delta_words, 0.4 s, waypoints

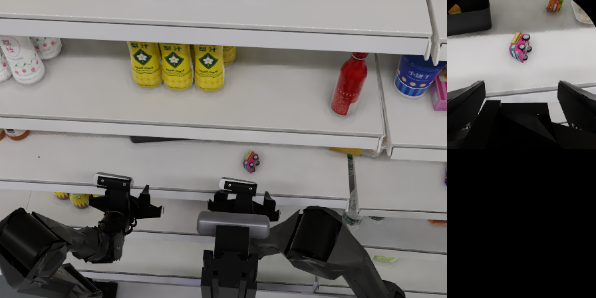R 54 1198 531, 13 59 80, 99 1 -16, 84. L -201 1153 523, 14 57 81, -99 0 17, 47. Camera 1248, 0 88 48, 100 0 0

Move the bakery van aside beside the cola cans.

R right 5 down 11 away 55 tipaway 6 cw 7 tipright 2 close 12 L right 0 tipaway 0 close 1
